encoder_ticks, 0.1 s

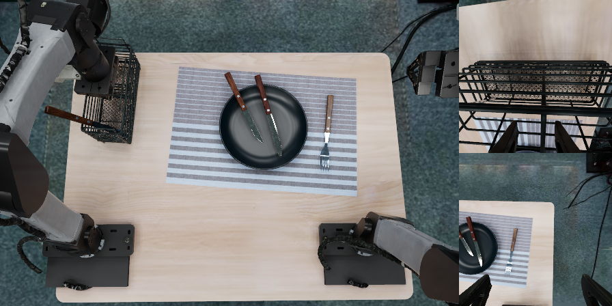R joints -12 77 97 -83 -7 -12, 276 -348 309, 47 2 -88, 3 -100 -1, 93. L joints -10 104 86 -74 0 -94, 322 253 118, -3 0 -100, 100 -9 -3, 39. Camera 26 6 858, 20 -1 -98, 0 -100 1
1912,2920,3155,1101,1969,1911,93,1936,3229,3024,1210,2053,974,39

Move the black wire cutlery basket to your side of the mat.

1912,2920,3155,1101,1969,1911,93,1940,3224,3012,1228,2052,983,33
